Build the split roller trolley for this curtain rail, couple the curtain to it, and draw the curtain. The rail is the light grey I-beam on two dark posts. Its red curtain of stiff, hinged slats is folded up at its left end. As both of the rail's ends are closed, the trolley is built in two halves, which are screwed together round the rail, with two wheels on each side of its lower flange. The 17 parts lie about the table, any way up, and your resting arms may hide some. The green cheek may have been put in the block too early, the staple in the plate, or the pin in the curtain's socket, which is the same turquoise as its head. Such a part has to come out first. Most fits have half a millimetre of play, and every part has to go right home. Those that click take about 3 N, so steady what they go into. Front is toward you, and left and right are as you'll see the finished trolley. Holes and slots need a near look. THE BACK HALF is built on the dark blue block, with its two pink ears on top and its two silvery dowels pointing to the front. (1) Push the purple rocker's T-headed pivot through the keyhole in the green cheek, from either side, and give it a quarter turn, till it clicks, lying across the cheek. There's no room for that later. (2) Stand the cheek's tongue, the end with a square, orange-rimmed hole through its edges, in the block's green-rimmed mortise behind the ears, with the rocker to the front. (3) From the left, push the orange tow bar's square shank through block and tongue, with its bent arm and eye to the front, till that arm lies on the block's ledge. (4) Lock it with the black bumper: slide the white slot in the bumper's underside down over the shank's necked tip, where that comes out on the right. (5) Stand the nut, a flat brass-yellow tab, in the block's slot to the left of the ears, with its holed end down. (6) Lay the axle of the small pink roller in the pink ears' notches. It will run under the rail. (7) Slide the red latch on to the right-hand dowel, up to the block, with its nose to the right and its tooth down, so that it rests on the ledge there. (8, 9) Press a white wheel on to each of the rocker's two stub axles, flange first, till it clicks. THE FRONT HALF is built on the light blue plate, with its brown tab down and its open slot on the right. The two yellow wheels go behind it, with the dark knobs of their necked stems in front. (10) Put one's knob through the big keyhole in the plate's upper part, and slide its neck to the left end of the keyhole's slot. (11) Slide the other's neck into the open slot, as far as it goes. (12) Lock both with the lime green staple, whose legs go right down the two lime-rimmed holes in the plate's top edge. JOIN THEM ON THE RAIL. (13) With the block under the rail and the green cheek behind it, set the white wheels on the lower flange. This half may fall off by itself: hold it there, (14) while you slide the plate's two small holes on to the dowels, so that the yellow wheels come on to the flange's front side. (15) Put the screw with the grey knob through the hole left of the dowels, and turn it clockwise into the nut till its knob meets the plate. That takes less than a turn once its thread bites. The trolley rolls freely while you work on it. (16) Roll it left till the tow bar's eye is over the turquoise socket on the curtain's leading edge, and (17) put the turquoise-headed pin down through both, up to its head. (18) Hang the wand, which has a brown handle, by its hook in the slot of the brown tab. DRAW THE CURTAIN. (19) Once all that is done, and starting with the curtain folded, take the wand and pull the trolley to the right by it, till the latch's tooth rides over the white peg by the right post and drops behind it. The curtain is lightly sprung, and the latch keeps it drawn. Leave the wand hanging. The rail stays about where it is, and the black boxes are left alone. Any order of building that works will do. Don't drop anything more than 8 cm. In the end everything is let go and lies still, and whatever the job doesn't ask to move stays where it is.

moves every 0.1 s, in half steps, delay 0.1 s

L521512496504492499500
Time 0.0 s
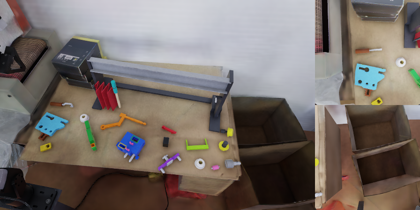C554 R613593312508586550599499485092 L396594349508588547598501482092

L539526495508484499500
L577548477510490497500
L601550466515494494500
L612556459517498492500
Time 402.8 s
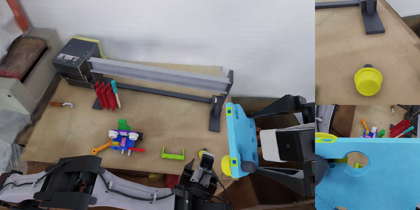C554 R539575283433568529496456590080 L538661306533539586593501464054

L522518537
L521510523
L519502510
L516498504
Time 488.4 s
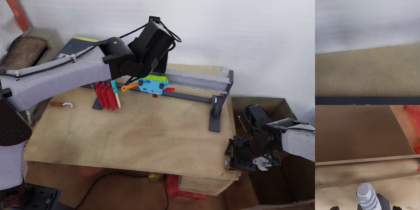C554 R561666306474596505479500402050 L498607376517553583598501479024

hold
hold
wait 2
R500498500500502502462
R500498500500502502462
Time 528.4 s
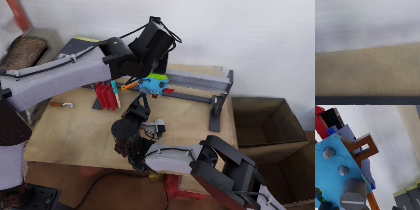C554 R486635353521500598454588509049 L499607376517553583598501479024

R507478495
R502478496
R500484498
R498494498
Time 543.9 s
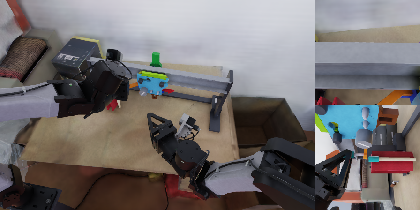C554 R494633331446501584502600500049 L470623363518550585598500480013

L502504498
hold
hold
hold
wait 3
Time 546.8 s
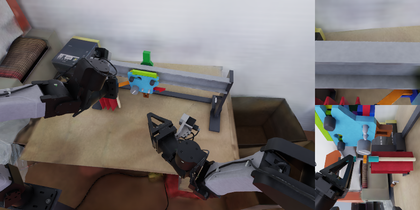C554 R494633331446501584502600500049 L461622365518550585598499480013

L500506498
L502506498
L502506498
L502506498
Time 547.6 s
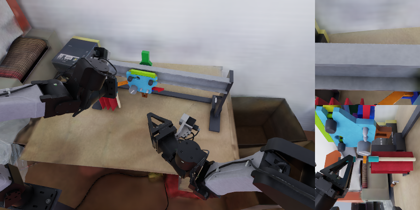C554 R494633331446501584502600500049 L460623365517550585598500481013

L502506500
L502504500
L502504500
L502504500
L502504500
L502504500
L502504500
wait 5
L502502496
L504506497
L504510497
L504514497
L502518496
L504516499
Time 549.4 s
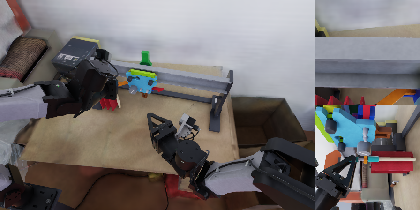C554 R494633331446501584502600500050 L460625365516551585598501481013

L504514499
L502516500
L500518500
L500516500
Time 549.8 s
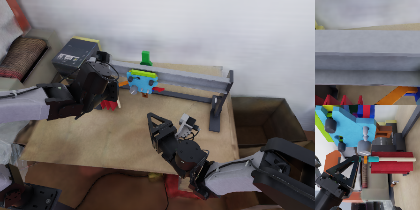C554 R494633331446501584502600500050 L461627365517550585598501480013

L500512500
L500508500
L500504500
hold
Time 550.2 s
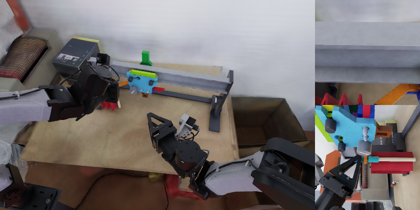C554 R494633331446501584502600500050 L461628365517550585598501480013

hold
L500502500500500498515
L500502500500500498515
L500502498500500498513
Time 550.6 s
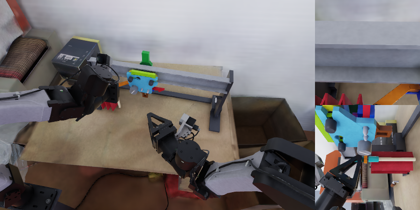C554 R494633331446501584502600500050 L461629365517550585598500480026

hold
L504494502
L504494502
L497492492500500502500
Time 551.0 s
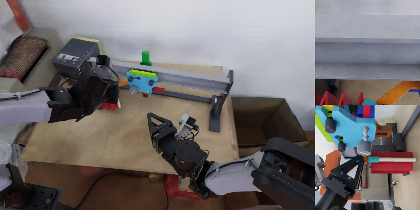C554 R494633331446501584502600500050 L461629365517550585598500481026

L490490483498498504500
L486484468497496506500
L483476456497498506500
L483470445495502507500
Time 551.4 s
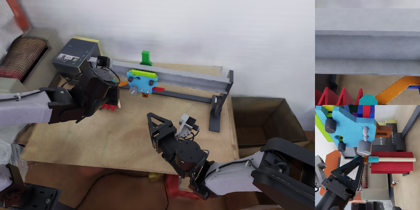C554 R494633331446501584502600500050 L461629361516552584598502481026

L477470441495504509500
L468482419483526526514
L460496398473546541514
L435508393463564552507
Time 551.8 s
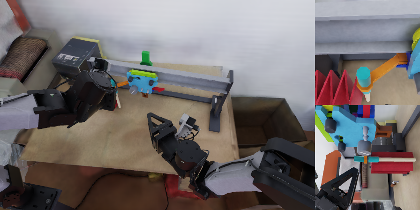C554 R494633331446501584502600500050 L458625353518556581596506474040

L417522393457574555500
L394542410455580557500
L378554426453580557500
L370566446455584557500
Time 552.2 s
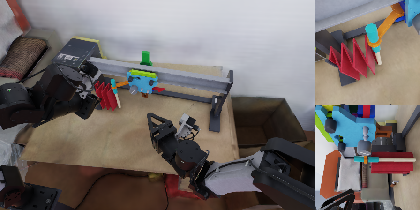C554 R494633331446501584502600500050 L440626345523575562580522443040

L372566456455588553500
L368568476457590553500
L368566492459592553500
L377566515459596555500
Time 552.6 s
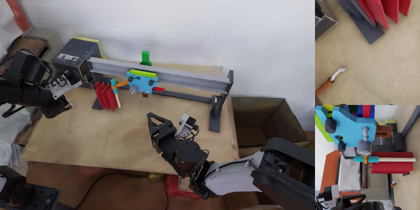C554 R494633331446501584502600500050 L416636347513590541558527423040

L383556532461598554500
L402552546460598549500
L411550553460594549500
L437544553465578542500
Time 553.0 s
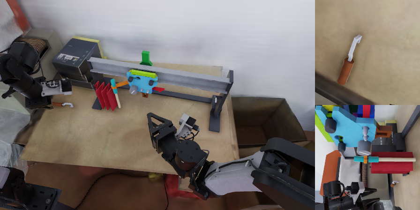C554 R494633331446501584502600500050 L398648359499598520517520404040

L456536545468560532500
L478524532476538517500
L489518523481520508500
L494508499484510502500
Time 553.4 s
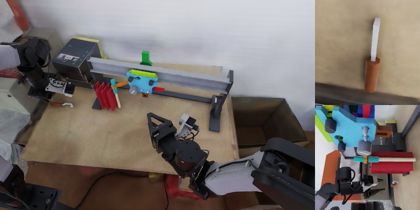C554 R494633331446501584502600500050 L394655369490599513493513401040

L496500487486506500500
L496494479488506499500
L496492479488504499500
L498492480488504499500
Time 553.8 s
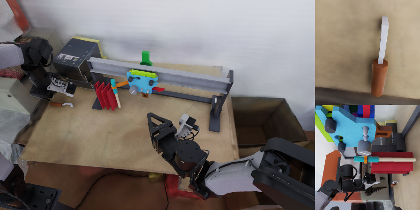C554 R494633331446501584502600500050 L393655370489599513492512401040

L498492480488504497500
L498494480488502497500
L499500478488502499500
L502502480490502499500
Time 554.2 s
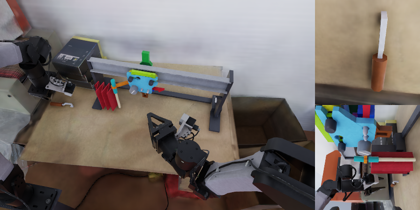C554 R494633331446501584502600500050 L392654369489599510491509401040

L506504487492502497500
L505502493
L504502499
L506502501
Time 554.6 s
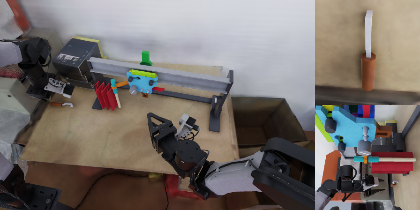C554 R494633331446501584502600500050 L392654368489599507490506401040

L506502503
L504500502
hold
hold
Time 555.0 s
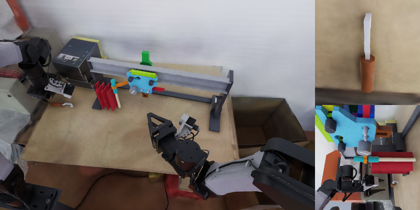C554 R494633331446501584502600500050 L393655368490599507490506401040

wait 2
L499522510504500500500
L496546518508500499500
L494558515506500499500
L493564505502500500500
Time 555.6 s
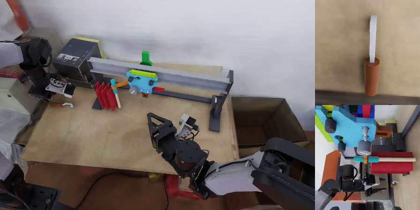C554 R494633331446501584502600500050 L393659369490599508490507401040

L494552501500500500500
L494540497500500500500
L494528497
L494520497
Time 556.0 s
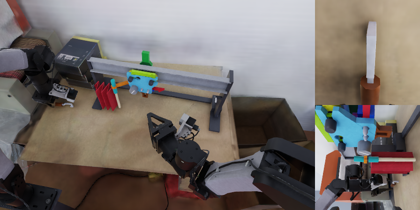C554 R494633331446501584502600500050 L392664369490599507490506401040

L496516498
L497514496
L497514496
L499512496
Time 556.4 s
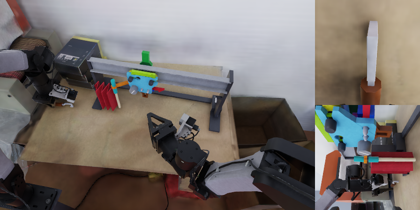C554 R494633331446501584502600500050 L392665368490599507490506401040

L498506500
hold
hold
hold
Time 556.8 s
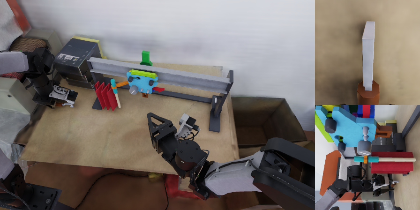C554 R494633331446501584502600500050 L392665369490599508490507401040

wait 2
L500502498498500500491
L500504498498500500491
L500504498498500500470
L500502498500500500475
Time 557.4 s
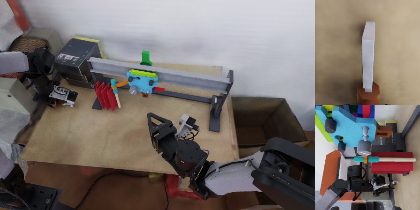C554 R494633331446501584502600500050 L392666368490599507490506401018

L500500500500500500489
L500500500500500500492
L500500500500500500492
L500500500500500500492
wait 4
R527498491493500491540 L501488490498500500490
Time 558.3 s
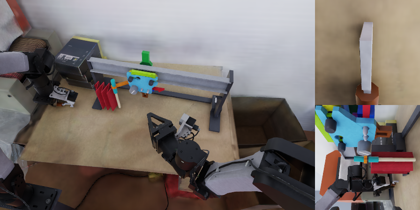C554 R494633331446501584502600500050 L392666368490599507490506401015

R555498483484500484540 L502476480494500499490
R599464466469506472523 L509456479496496498490
R628418459458510469500 L513434477497492496490
R641396449452512464500 L550408468511476477490
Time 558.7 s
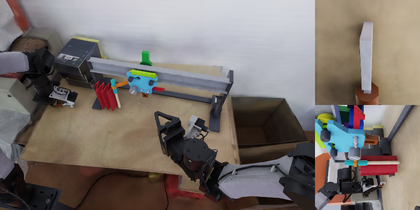C554 R505626327449514585511599491091 L392666366491600503491503400015

R648426442445510455500 L587382466531462462490
R649468438434508444500 L622372455547450449490
R656482431429508437500 L648382444552446442490
R669464420427508437500 L657404451554440436490
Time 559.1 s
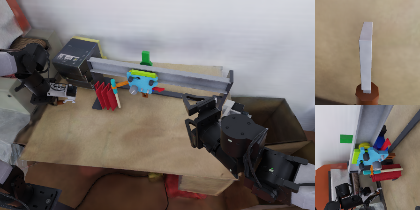C554 R524608323458535584523593473091 L405650357506598520510519402015

R680442409427508439500 L656416463557434432490
R666442412441506454500 L656426475559428427490
R649454416456502466500 L657426485560422421490
R616474428472500478500 L657432499561418415490
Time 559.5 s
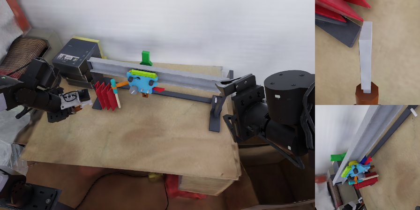C554 R546591318471558576534581452091 L431646343525587543537532413015

R581482446485498488500 L656432511562416407490
R545492461491496493500 L648438526563412401490
R524492473495494495500 L642438538563410395490
R511492475499494496500 L633444553565412395490
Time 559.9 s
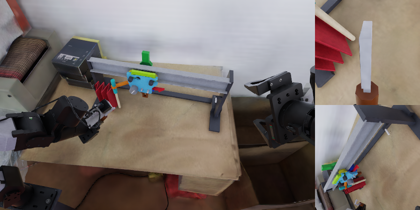C554 R555590313474564572537575446091 L458651338532564570571533437015

R511488479 L624444556569416396490
R510486483 L615444565570422394490
R510484485 L612440568570426392490
R508484485 L608434576559444400490
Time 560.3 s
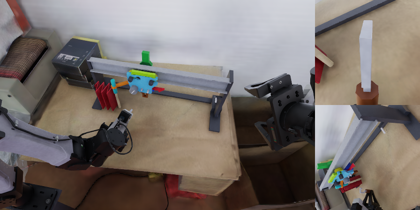C554 R555590312474565572538575446091 L475661344523535591591525468015

R505488489 L596440570547460415490
R503496494 L562442554532472437490
L541452541521480458490
L514452530514484471490
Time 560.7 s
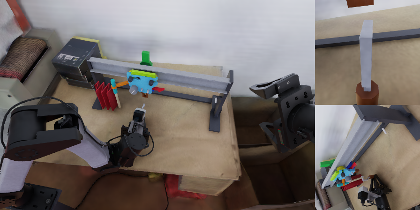C554 R556588311474564572539576447091 L486661351521520596597508477015

L505456521511486477490
L502462512510488481490
L505462511510490481490
L505462511510490481490
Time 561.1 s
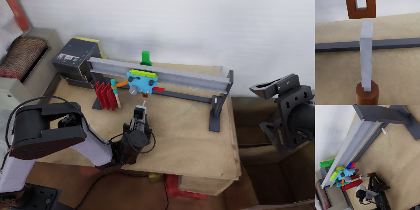C554 R556588311474564572539576447091 L486660352520519596597506479015

L503464508510490483490
L503470508508490485490
L500480504505492491490
L500492502502496496490
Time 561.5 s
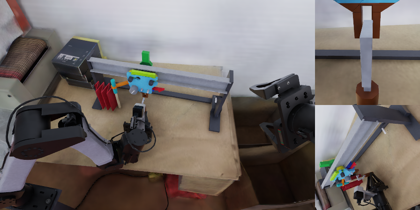C554 R556588311474564572539576447091 L487656354517513598599500483015

hold
hold
L502504498
hold
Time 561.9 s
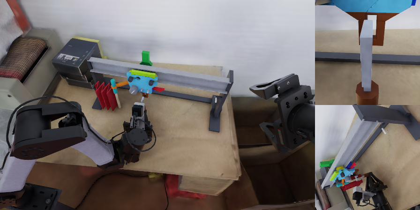C554 R556589311474564572539575447091 L487656354516513598599499484015

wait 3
L501510504491502505490
L501518510485504508490
L502510514487502506490
L502494516490502501490
L505484511494502497490
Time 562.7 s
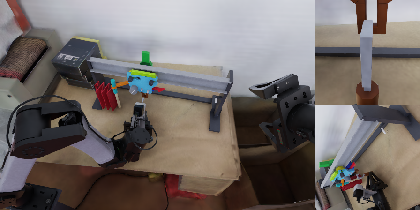C554 R556589311474564572539575447091 L486659355514518597599503485015

L507480505495504495490
L508478503497504494490
L508474503499504494490
L507472505499504492490
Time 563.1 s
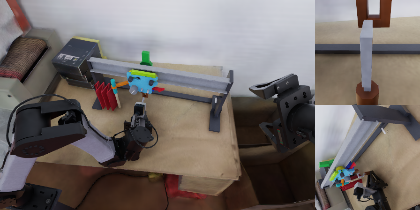C554 R556589311474564572539575447091 L486660355514520597599504485015

L507472505499504494490
L508474503499502494490
L506480503
L504492500
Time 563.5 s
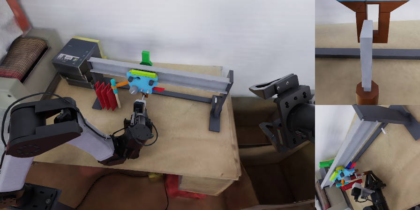C554 R556589311474564572539575447091 L487656356516519597599501484015

hold
hold
hold
hold
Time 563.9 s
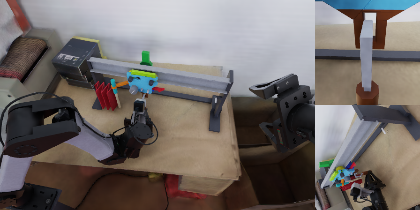C554 R556589311474564572539575447091 L487657356516520597599501483015

hold
L501500504
L503500506
L505500511
L504502513500502500490
L503504510
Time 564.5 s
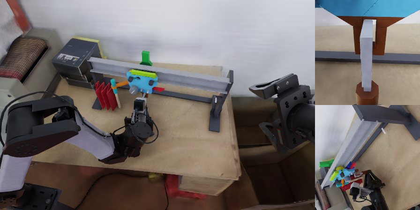C554 R556589311474564572539575447091 L488656357516520597599500483015

L501506510
L501504508
L501504506
L499504506
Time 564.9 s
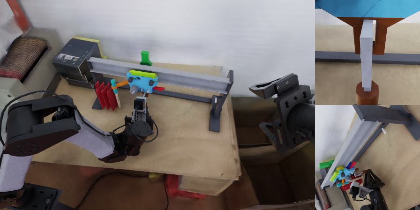C554 R556589311474564572539575447091 L488656358517520596598500483015

L499504506
L499502506
L499502506
L500502504
L500502504
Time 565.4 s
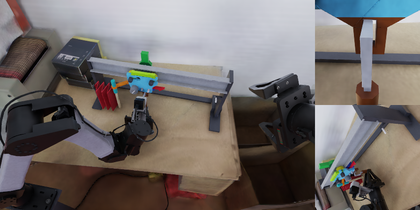C554 R556589311474564572539575447091 L488656358517520596598501482015

hold
hold
hold
hold
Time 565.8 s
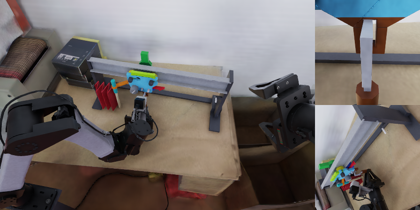C554 R556589311474564572539575447091 L488656358517520596598501482015

hold
hold
hold
hold
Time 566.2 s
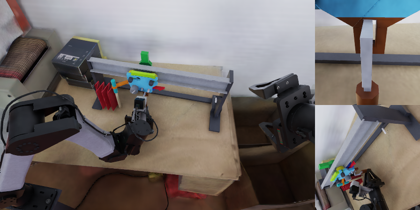C554 R556589311474564572539575447091 L488656358517520597598500482015

L500502498
L500504498
L500506498
L500506498
L498506498
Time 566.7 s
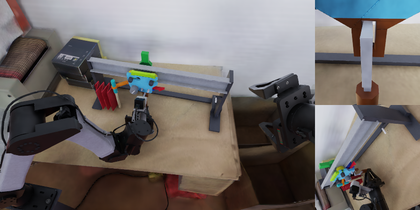C554 R556589311474564572539575447091 L488656359517519597598499483015

L499510496
L499508494
L499508494
L497510494
L497508494
L497508494
L497508496
L494508497
L494508497
L496506498
L496506498
L496506498
L496506498
L496506498
L496506498
L496506498
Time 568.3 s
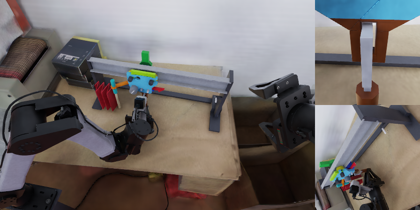C554 R556589311474564572539575447091 L488656359517519597599500483015

L496504498
L498504498
hold
hold
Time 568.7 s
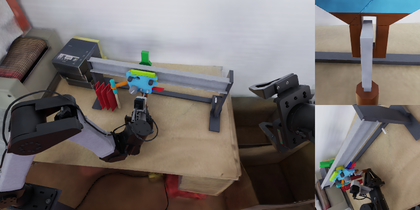C554 R556589311474564572539575447091 L487657359516520597599501483015

hold
L501500506
L503502510
L502500516
L504498521
L506498517
L506498517
L508500515
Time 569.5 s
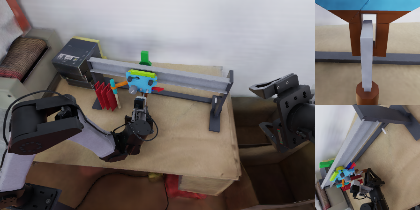C554 R556589311474564572539575447091 L487657359516520597599501484015

L508504513500500496490
L506508513
L507512511
L505514511
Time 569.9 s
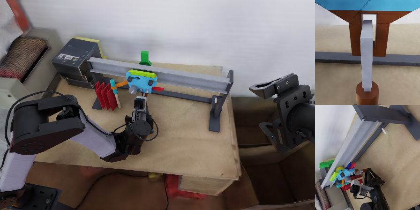C554 R556589311474564572539575447091 L488657359516519597599499484015

L503516508498502502490
L503516508
L501516508497502506490
L501516508497502506490
